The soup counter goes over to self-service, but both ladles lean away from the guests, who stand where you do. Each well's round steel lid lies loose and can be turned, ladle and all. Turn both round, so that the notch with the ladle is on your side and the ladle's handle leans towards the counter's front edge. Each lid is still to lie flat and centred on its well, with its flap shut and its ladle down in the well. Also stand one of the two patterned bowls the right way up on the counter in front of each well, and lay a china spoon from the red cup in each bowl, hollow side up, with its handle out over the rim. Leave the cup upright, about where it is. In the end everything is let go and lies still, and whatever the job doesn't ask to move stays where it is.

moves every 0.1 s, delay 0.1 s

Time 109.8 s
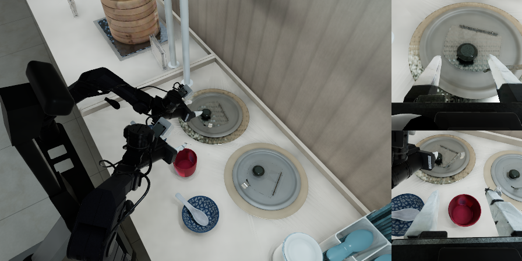C555 R485680371560546566575498434061 L500710431571547552559500419063

R495479484504499499500 L508504496500499500500
R496480487505499499500 L506505496500498500500
R497482489505499498500 L505504497
R498484491504499498500 L504503496
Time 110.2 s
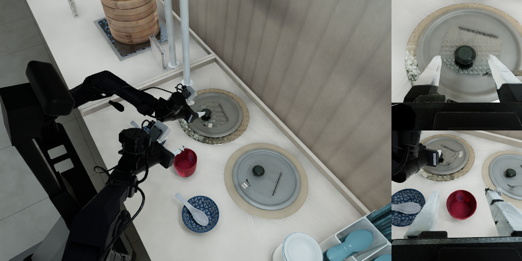C555 R483677366558545567576499435061 L502711430570547554561500421063

R498485492504499499500 L503502497
R498485492504500499500 L503502497500499500500
R498486492504500499500 L503503497
R497486493504499499500 L503503497
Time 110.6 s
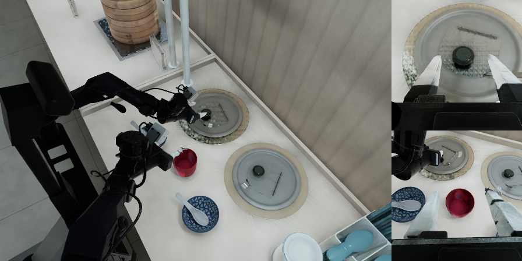C555 R482675363558545568577499436061 L503712430569547555562500421063

R499488495504499499500 L502502498
R500489497503500499500 L501501498
R501491498503501499500 L501501498
R501490499503500500500 L500502498
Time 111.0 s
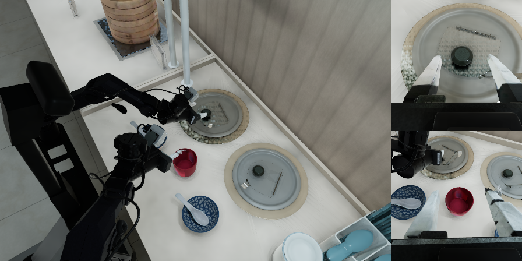C555 R481674362557544569577498437061 L504712430569547555562501421063

R500490500504500500500 L500502498
R501490499504501499500 L500501498
R501492500503501499500
R500495500
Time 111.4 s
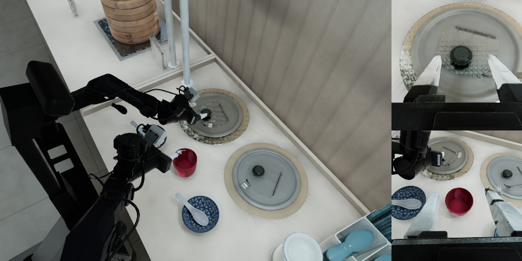C555 R481673362557543569577499437061 L504713429569547555562500421063

R500497500
hold
hold
hold
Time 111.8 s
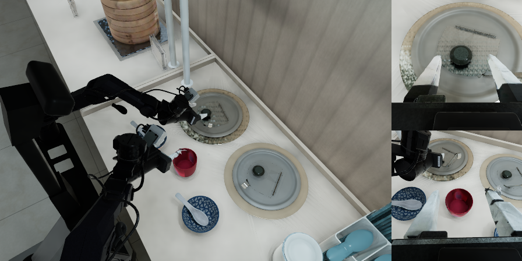C555 R481673361558543570577499437061 L504713429569547555562500422063

hold
L505508505
L509516510
L510522512
L510523515
L510519512
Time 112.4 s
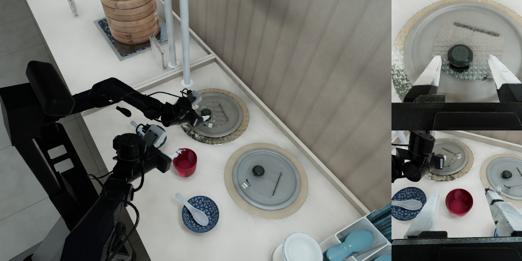C555 R481673361558543570577499437061 L507719431569547555562500422063

L509517509
L505510505500500500467
L502504504500500500467
L501499503500500499480
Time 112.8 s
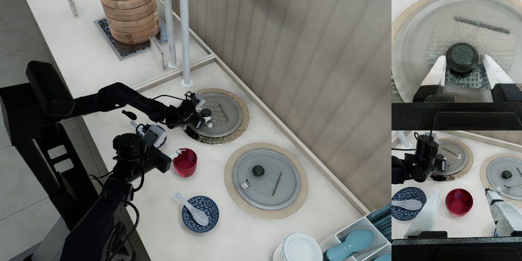C555 R481673361558543570577499437061 L510725433569547555562501422047

L501498502500500499487
L501498502500500500487
L501498502500500499487
L500500504500508499490
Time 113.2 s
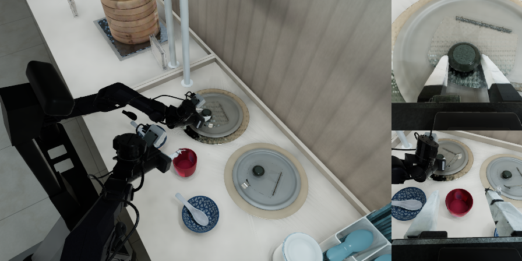C555 R481673361558543570577499437061 L510725434569547555562501422044

L500502505500515500490
L497502508500516501490
L496503507500517500490
L497503508500517500490
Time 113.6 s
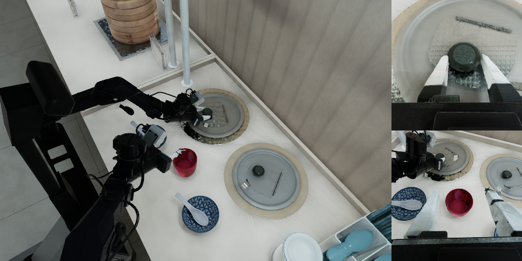C555 R481673361558543570577499437061 L511725435579546540545500411044

L497503509500517501490
L497503508500517502490
L498503509500517502490
L498503509500517501490
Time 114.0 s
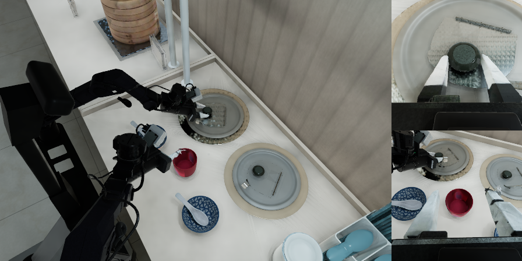C555 R481673361558543570577499437061 L511725437587546517519500402044

L499502510500516501490
L500502510500516501490
L501502510500517501490
L502502510500516500490
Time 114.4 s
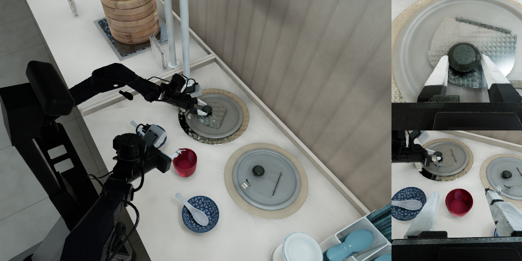C555 R481673361558543570577499437061 L511725438588547493493500400044

L502501510501516500490
L503502510501516501490
L503501510501516501490
L503501507500508500490
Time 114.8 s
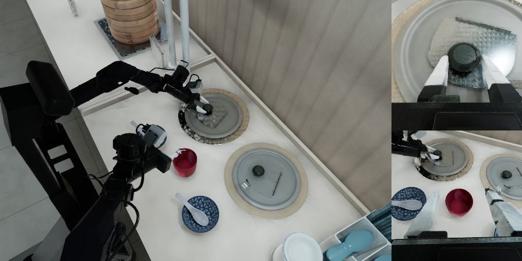C555 R481673361558543570577499437061 L512725440584547471467500405044

L502502505
L500502503
L500502503
L500502502
L500502502
L500502502
L500502502
L499502502
L499502502
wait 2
L500500501500500500520
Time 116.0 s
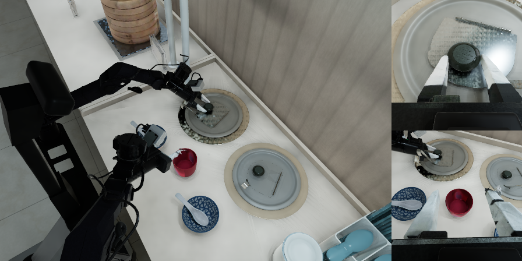C555 R481673361558543570577499436061 L512725441582546467463501407044

L500500501500500500520
L499500500500501500514
L500499495
L501499494
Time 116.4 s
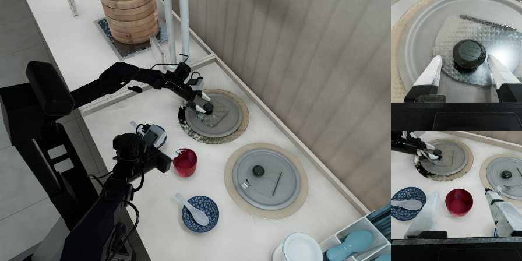C555 R481673361558543570577499436061 L512725443583547469464501407062

L500499496
L500499498
L495484500
L490469502
L485461503501499499500
L483460503
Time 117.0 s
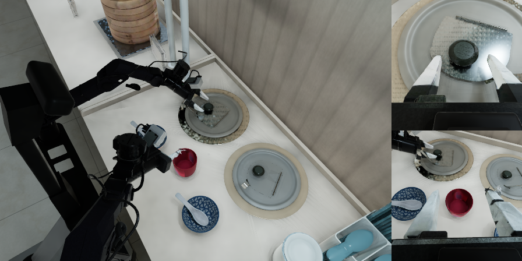C555 R481673361558543570577499436061 L509720442582548468463499407062

L477470503500497499500
L473477503500495500500
L468483501500494501500
L466484500500495500500
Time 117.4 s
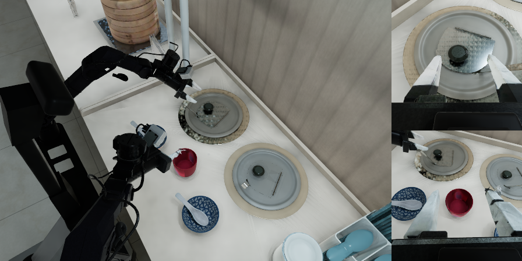C555 R481673361558543570577499436061 L501708443584546471467501406062

L470485501500495499500
L470485502499495500500
L467484500499494500500
L465482500500494499500
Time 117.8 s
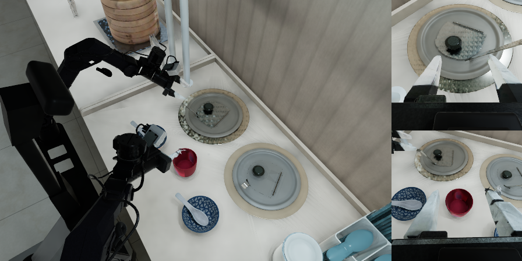C555 R481673361558543570577499436061 L489702442586546477473500404062

L465480500500494499500
L465482501500494499500
L465482500500494499500
L465482500500494499500
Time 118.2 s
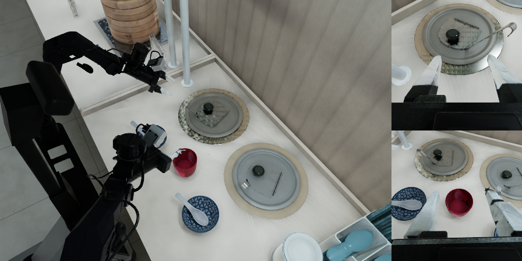C555 R481673361558543570577499436061 L476695442588545483481501402062

L465481500500494499500
L465481500500494499500
L465481500500494499500
L465482500500494499500
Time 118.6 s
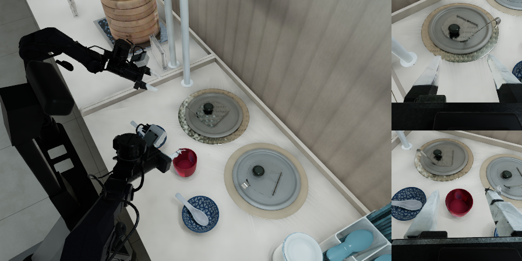C555 R481673361558543570577499436061 L462688442589544490488500401062

L468483500500494499500
L478489500500496500500
L482492500500497500500
L483492501500497500500
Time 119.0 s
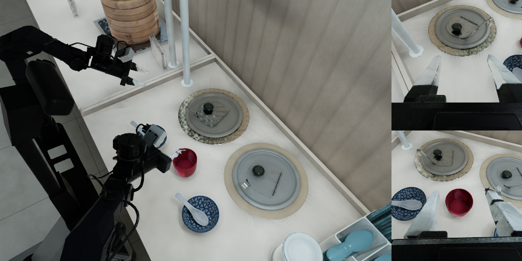C555 R481673361558543570577499436061 L452682442591542495494501400062

L483494501500497500500
L486492501500497499500
L488495501
L490496501500498500500
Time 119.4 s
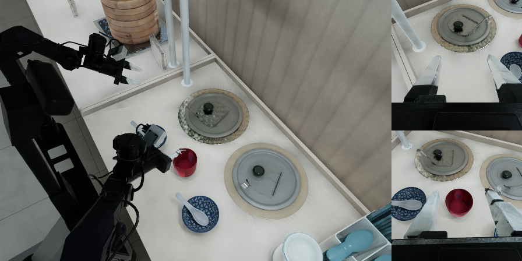C555 R481673361558543570577499436061 L447680442591542498497501400062

L491496501
L492496500500498500500
L492496501
L492496500500498500500
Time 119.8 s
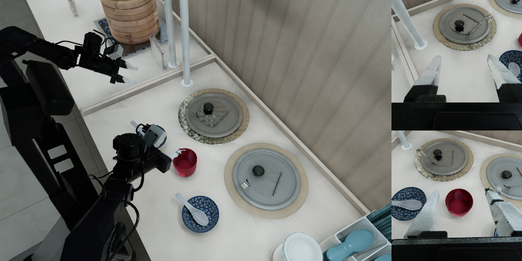C555 R481673361558543570577499436061 L444678442591542500499501400062

L495498501
L498500501
L499501500
hold
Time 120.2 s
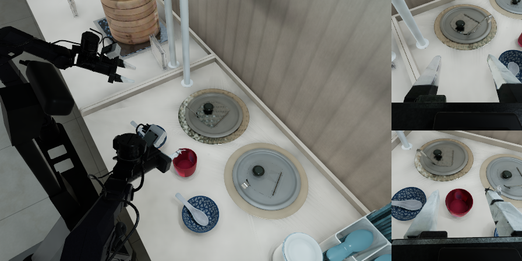C555 R481673361558543570577499436061 L442677442591542501500501400062

hold
hold
hold
hold
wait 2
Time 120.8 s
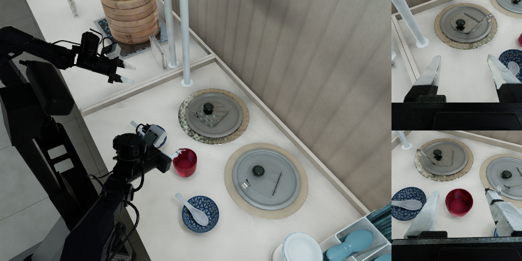C555 R481673361558543570577499436061 L442678442591542501501501400062

hold
hold
hold
hold
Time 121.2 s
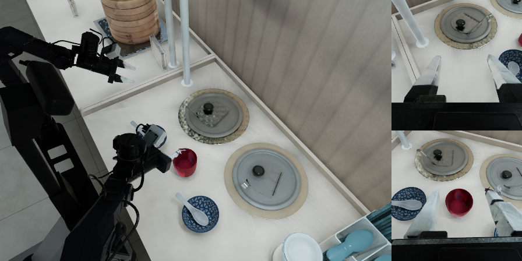C555 R481673361558543570577499436061 L442678442591542501501501400062

hold
hold
hold
hold
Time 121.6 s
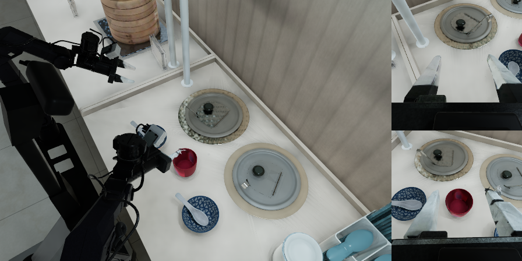C555 R481673361558543570577499436061 L442677442591542501501501400062

done
